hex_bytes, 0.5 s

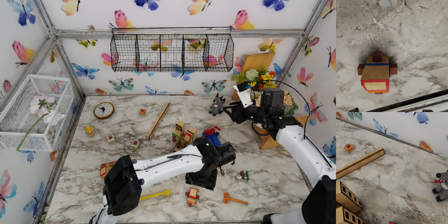R 249 606 544, -53 48 70, 83 12 55, 40. L 119 745 281, 5 100 1, 96 -4 -29, 49. Camera 867, 0 76 65, 100 0 0

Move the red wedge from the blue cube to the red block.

7BA84B7977C880C8E993C7E680C7F27FB7FA819799
